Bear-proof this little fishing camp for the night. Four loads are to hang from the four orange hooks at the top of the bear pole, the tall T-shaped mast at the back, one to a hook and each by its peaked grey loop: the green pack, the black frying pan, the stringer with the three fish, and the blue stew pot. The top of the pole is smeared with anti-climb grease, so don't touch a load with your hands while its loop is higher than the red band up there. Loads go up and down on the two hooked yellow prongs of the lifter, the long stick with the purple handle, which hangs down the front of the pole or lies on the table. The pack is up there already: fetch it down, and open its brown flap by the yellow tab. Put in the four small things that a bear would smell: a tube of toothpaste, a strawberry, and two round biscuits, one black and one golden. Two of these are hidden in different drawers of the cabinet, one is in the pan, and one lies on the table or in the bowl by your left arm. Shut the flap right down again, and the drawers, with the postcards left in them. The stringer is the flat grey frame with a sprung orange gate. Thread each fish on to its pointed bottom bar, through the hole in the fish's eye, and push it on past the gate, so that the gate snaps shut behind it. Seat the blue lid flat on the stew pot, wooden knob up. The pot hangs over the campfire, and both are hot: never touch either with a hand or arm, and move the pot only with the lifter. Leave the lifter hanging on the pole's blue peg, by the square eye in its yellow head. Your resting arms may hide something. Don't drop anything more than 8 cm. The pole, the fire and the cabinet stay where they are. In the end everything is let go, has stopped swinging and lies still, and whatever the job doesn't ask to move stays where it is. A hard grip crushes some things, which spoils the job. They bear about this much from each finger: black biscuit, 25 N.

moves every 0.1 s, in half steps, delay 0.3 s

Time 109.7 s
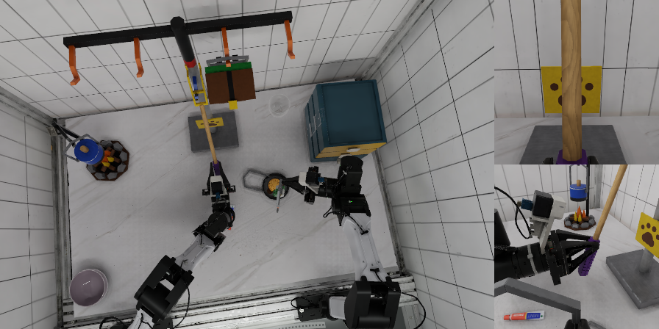C579 R526736284402515516517502599004 L476754301486493599599502514020

L501468462
L501468462
L502468464
L503470466
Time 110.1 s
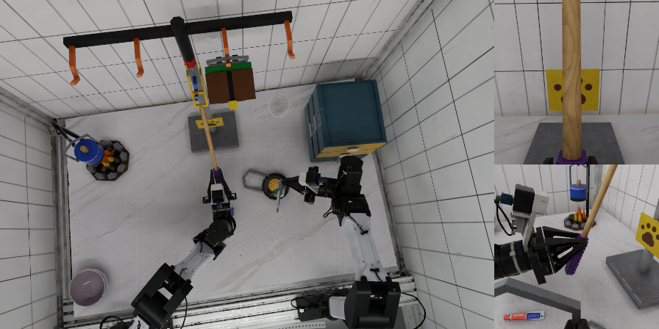C579 R526736284402515516517502599004 L477751295485493599599502515020

L502470469
L502470469
L502470469
L502472473
